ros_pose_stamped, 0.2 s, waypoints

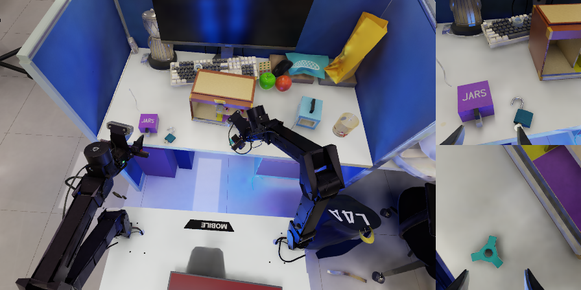R 390 -90 60, 35 42 -84, 78 -63 1, 39. L 288 274 199, 92 -20 -34, -21 -98 1, 41. Camera -118 -21 908, 48 1 -88, 6 -100 2
right_pose: {position: {x: 0.3901, y: -0.0903, z: 0.0603}, orientation: {x: -0.863, y: -0.416, z: -0.261, w: 0.119}}
right_gripper: {position: 0.0392}
left_pose: {position: {x: 0.2877, y: 0.2745, z: 0.1995}, orientation: {x: 0.814, y: -0.082, z: 0.572, w: 0.065}}
left_gripper: {position: 0.0409}

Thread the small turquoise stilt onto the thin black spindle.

right_pose: {position: {x: 0.3776, y: -0.0925, z: 0.0540}, orientation: {x: -0.813, y: -0.520, z: -0.219, w: 0.144}}
right_gripper: {position: 0.0384}
left_pose: {position: {x: 0.2877, y: 0.2741, z: 0.2001}, orientation: {x: 0.811, y: -0.084, z: 0.575, w: 0.064}}
left_gripper: {position: 0.0416}
